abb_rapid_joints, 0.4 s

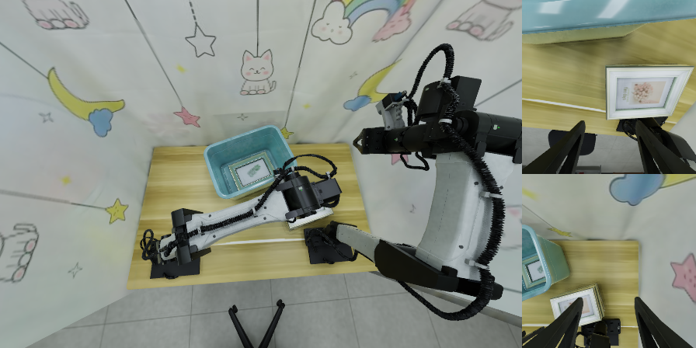R joints -14 77 99 -85 -6 -11, 272 -359 310, 46 -1 -89, -2 -100 0, 67. L joints -76 127 132 -89 -3 -91, 116 -119 173, 8 -9 -99, 25 -96 11, 67. Camera 46 -1 722, 33 -6 -94, -7 -100 4
T_ROB_R: MoveAbsJ [-13.7,77.1,98.6,-84.6,-6.0,-11.1], vmax, fine, tool0;
T_ROB_R: g_MoveTo 66.9;
T_ROB_L: MoveAbsJ [-76.0,126.7,131.9,-88.7,-3.2,-90.6], vmax, fine, tool0;
T_ROB_L: g_MoveTo 66.7;

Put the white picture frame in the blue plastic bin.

T_ROB_R: g_MoveTo 67.7;
T_ROB_L: MoveAbsJ [-79.1,134.6,137.9,-91.2,0.0,-93.2], vmax, fine, tool0;
T_ROB_L: g_MoveTo 67.5;
